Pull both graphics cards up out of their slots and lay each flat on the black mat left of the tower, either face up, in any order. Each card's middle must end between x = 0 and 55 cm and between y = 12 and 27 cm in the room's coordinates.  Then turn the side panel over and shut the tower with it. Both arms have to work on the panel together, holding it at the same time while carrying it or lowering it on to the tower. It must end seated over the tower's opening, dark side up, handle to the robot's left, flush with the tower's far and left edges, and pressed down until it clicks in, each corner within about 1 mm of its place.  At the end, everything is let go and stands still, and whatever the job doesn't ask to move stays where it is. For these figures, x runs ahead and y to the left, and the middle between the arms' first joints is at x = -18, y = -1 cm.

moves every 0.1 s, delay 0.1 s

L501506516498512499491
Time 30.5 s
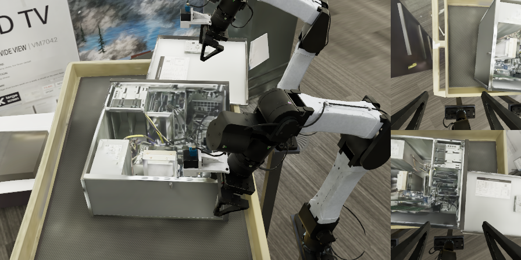C542 R505675532455589499497499600095 L512678395457590501496497600095

L501513532497524498491
L502518545496534497486
L502516549495538499490
L501513549495539500486
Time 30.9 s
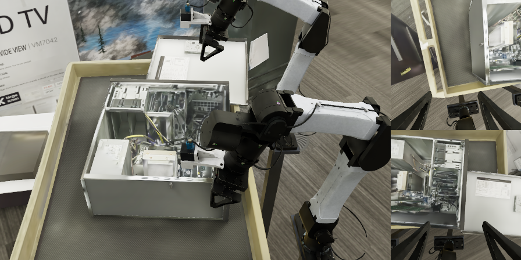C542 R505675532455589499497499600095 L513683403463593506513498599082

L501513550496540501490
L501513550496540500486
L500516550497541499490
L499519551497541498486
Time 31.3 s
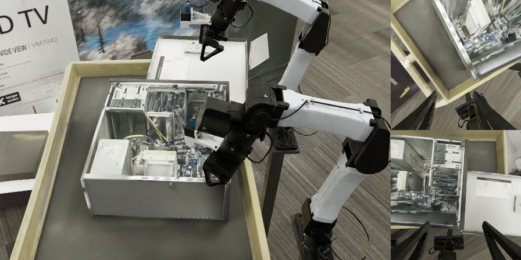C542 R505675532455589499497499600095 L514688420471594516555503583062

L500520550497540497490
L501520551497541497486
L502519551497541497490
L501517551498541498486
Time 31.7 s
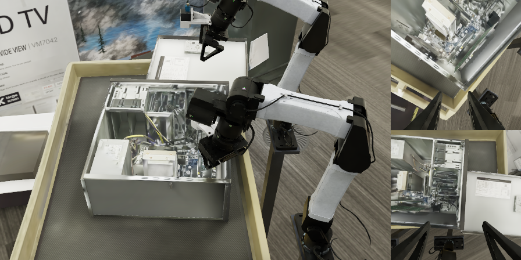C542 R505675532455589499497499600095 L514696436484597520584503554044

L500514551499541498490
L500512551499541499486
L501513551499541498490
L503508535500529498495
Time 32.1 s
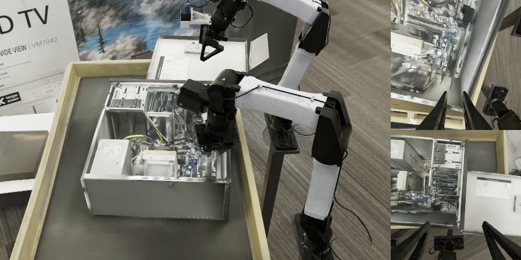C542 R505675532455589499497499600095 L514702449495598519598501521028

L503502519501517499500
L504496506502508499500
L503493502503504499500
L503494502503503499500
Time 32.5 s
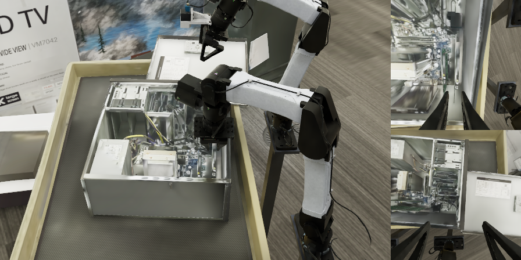C542 R505675532455589499497499600095 L514705458501598517600500497023

L504494502502502498500
L504495502
L503496501
L503500500
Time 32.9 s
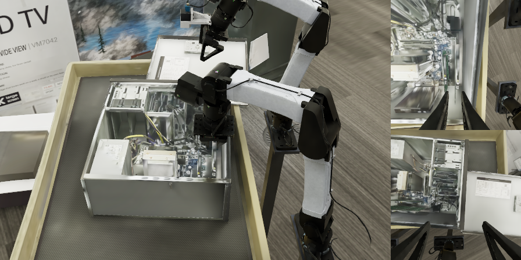C542 R505675532455589499497499600095 L514703459500598519600501495023

L502502499
hold
hold
hold
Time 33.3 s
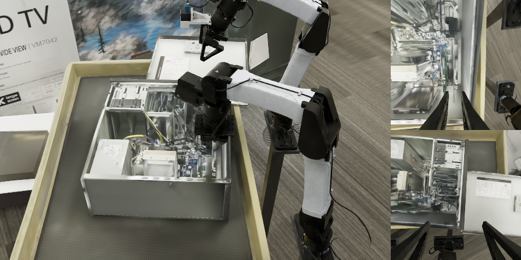C542 R505675532455589499497499600095 L514703459502598520600499495023

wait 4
L501516500500500497500
L501531501500500495500
L501529501500500495500
L498528504501500496500
L496523506502500498500
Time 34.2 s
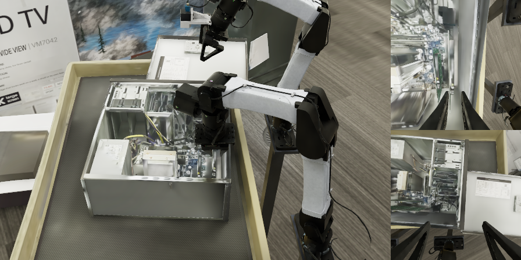C542 R505675532455589499497499600095 L516711458508598518600492496023

L498522505502501498500
L498522504
L497518504
L497515503
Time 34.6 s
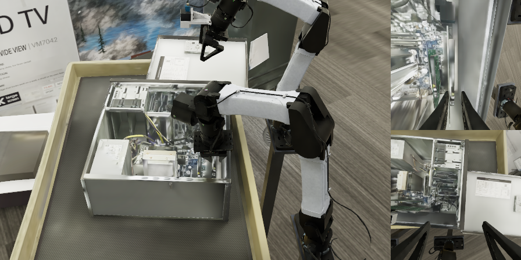C542 R505675532455589499497499600095 L516717458512598518599489496023

L497512503
L497515503
L498518503
L498521503
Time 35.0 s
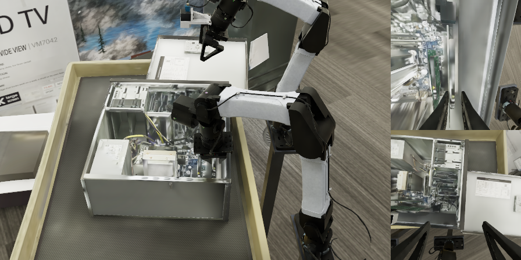C542 R505675532455589499497499600095 L516719458511597520599490496023

L498524503
L498525502
L498525502
L498525502
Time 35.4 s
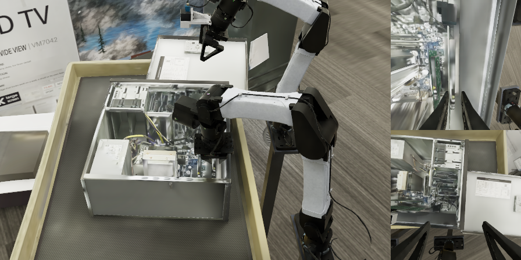C542 R505675532455589499497499600095 L516719458509597521600492496023

L498525502
L497525501497501499500
L497525501497501499500
L497525501497501499500
L497525501497501499500
L497525501497501499500
L497511501497501499500
L498497500497501499500
L496498501497501499500
L495499501
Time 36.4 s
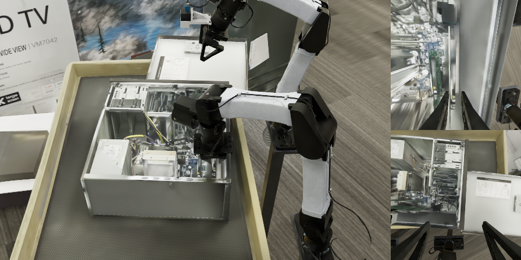C542 R505675532455589499497499600095 L515719459510597521599491496023

L497501500
L498503500
L498506500
L499509500
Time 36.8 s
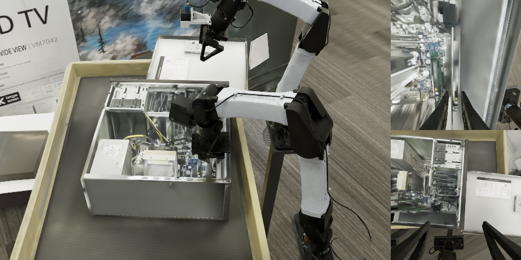C542 R505675532455589499497499600095 L514719459511597521599490496023

L499511500
L499512499
L498512500
L498512500
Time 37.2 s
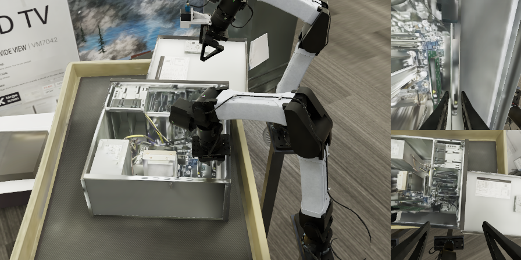C542 R505675532455589499497499600095 L515722459512597520599489496023

L498511500
L498508500
L498505500
L498504500
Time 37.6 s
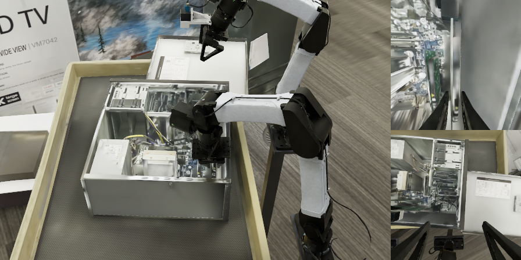C542 R505675532455589499497499600095 L515724459511597520599489496023

L499504500
L499504499
L500504499
L500503499
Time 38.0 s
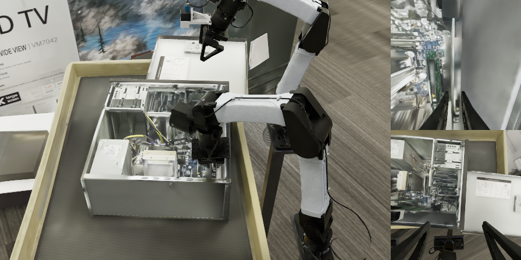C542 R505675532455589499497499600095 L515724459511597521599490496023

hold
hold
hold
hold
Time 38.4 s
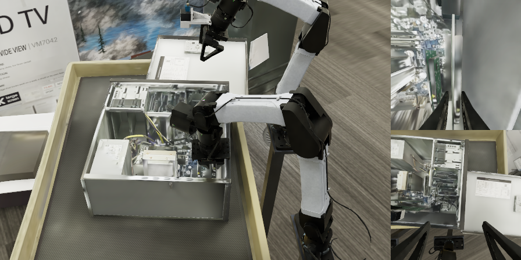C542 R505675532455589499497499600095 L514725459510598519599491496023

hold
hold
L500500500500500499477
L500500500500500499477
L499500500500500500483
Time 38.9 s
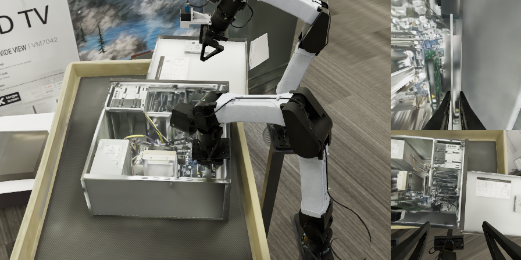C542 R505675532455589499497499600095 L515725459510598519599490495018

L499500500501500500483
L499500500501500500483
L500493503
L500486506
L499477509
L499469511
L499455514502500504490
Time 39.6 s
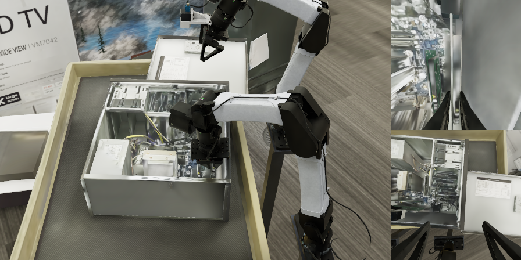C542 R505675532455589499497499600095 L514725459512598517599489495018

L500441516504500508490
L499421516508498513490
L499402516513496517490
L500389513518493519490
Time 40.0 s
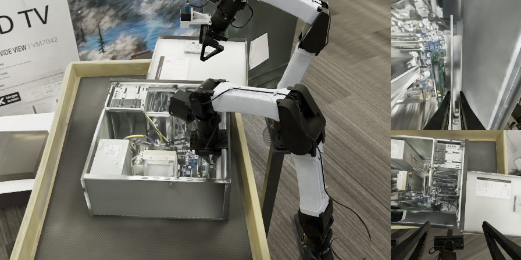C542 R505675532455589499497499600095 L512716462507599513600494495017

L508397505518491516490
L509423489514484509490
L507442479513478504490
L505464462511470499490
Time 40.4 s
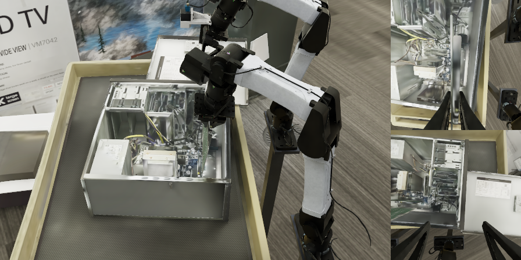C542 R505675532455589499497499600095 L511689464488596527599512503017

L500474450511464498490
L498481445511460497490
L499486446511460497490
L498487449511460497490
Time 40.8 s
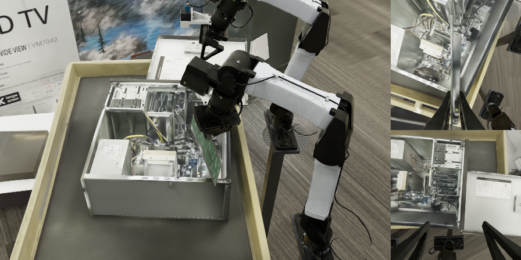C542 R505675532455589499497499600095 L510685447482595526592507538017

L497489451511461497490
L496488451511461498490
L497488451511461498490
L498492451511461498490
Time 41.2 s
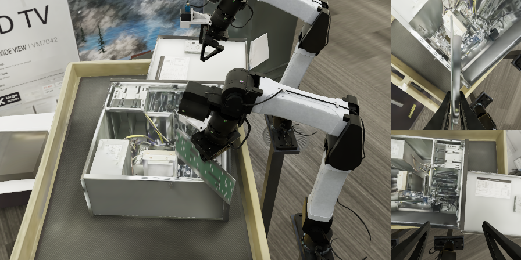C542 R505675532455589499497499600095 L508686429478595523570499572017

L498495451510461499490
L498507461512465497490
L496516470515468497490
L493534486520474497490
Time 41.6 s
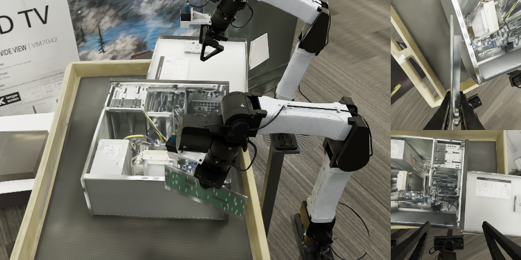C542 R505675532455589499497499600095 L507689413478596520540490591017

L489547496525478497490
L486559504528481498490
L480563507529482499490
L477557507526485501490
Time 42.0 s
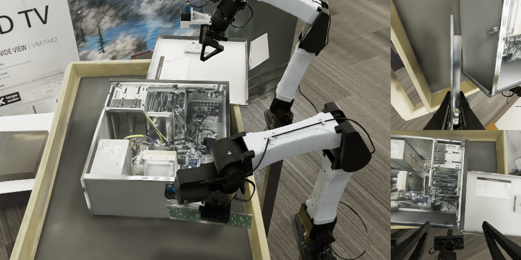C542 R505675532455589499497499600095 L510711408487593535510466593017

L475548506522487503490
L476532505515491507490
L479523504509494509490
L483510504506496509514
